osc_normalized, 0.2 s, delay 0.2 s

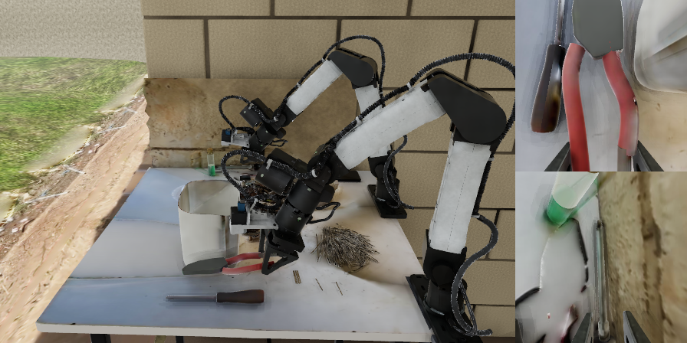R 425 -426 55, 50 -50 -70, -4 -83 56, 24. L 336 159 54, 46 2 -89, 16 -98 7, 49. Camera 316 879 546, 4 -92 -38, -100 -5 0

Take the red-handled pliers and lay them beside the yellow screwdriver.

[0.000, 0.000, 0.000, 0.000, 0.000, 0.000, 0.49, 0.000, 0.000, 0.000, 0.000, 0.000, 0.000, 0.88]
